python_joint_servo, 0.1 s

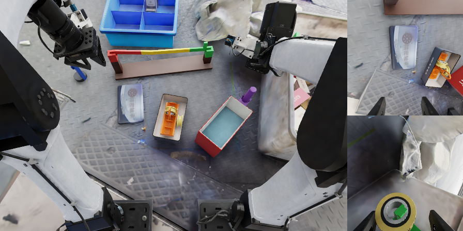R joints -9 108 66 -5 17 -77, 471 -286 188, 60 -38 -70, 63 -32 71, 64. L joints 13 119 109 -81 12 7, 395 221 234, 3 -21 -98, 11 -97 21, 44. Camera 56 4 659, 39 0 -92, -1 -100 0
right.servo_j([-0.154, 1.880, 1.147, -0.091, 0.293, -1.348])
right.gripper.move(0.064)
left.servo_j([0.227, 2.085, 1.899, -1.406, 0.213, 0.120])
left.gripper.move(0.044)

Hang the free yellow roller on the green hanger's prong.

right.servo_j([-0.101, 1.815, 1.111, -0.146, 0.336, -1.299])
